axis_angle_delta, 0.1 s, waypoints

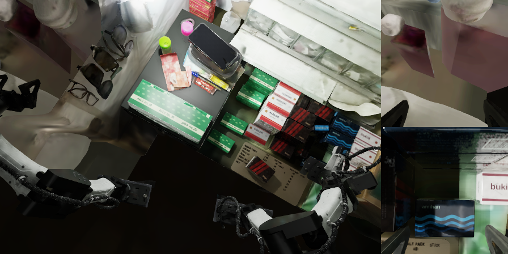R 223 -462 53, 42 -14 -90, -29 -96 1, 93. L 268 513 298, 83 1 -56, 3 -100 2, 94. Camera 105 -11 951, 19 4 -98, 20 -98 0

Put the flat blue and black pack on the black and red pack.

right position: -0.5 0.5 -2.6; rotation: 0.71 0.40 -0.59 2.2; gripper: 9.4
left position: 0.0 0.0 0.0
